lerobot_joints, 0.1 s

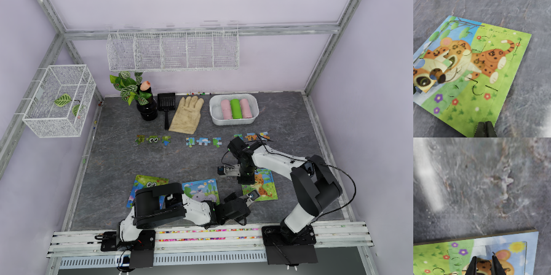R joints 33 95 55 -49 0 -51, 227 -155 38, 1 1 -100, 100 -9 1, 11. L joints -81 117 53 27 -21 -6, 141 -164 18, 48 -66 -58, -86 -49 -14, 0. Camera -144 12 970, 53 -1 -85, -3 -100 0
{"right_j1.pos": 33.5, "right_j2.pos": 95.2, "right_j3.pos": 54.9, "right_j4.pos": -49.0, "right_j5.pos": 0.2, "right_j6.pos": -51.3, "right_grip.pos": 11, "left_j1.pos": -81.2, "left_j2.pos": 117.4, "left_j3.pos": 53.4, "left_j4.pos": 26.9, "left_j5.pos": -21.3, "left_j6.pos": -5.6, "left_grip.pos": 0}

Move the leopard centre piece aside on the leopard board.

{"right_j1.pos": 34.4, "right_j2.pos": 97.4, "right_j3.pos": 52.5, "right_j4.pos": -46.2, "right_j5.pos": 0.4, "right_j6.pos": -57.7, "right_grip.pos": 4, "left_j1.pos": -81.2, "left_j2.pos": 117.6, "left_j3.pos": 53.3, "left_j4.pos": 25.8, "left_j5.pos": -20.7, "left_j6.pos": -5.6, "left_grip.pos": 0}
